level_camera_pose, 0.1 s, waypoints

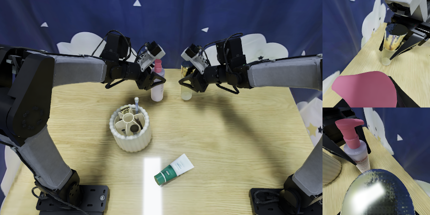R 77 528 461, -75 55 37, 48 6 87, 42. L -13 516 461, 80 53 30, 38 -5 -92, 48. Camera 636, -1 85 53, 100 1 0
R519632365425555537548506587042 L497629365580553530538495408048

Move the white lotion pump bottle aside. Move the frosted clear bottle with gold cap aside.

R510632376425547546552500585020 L490627368584547528532498405020
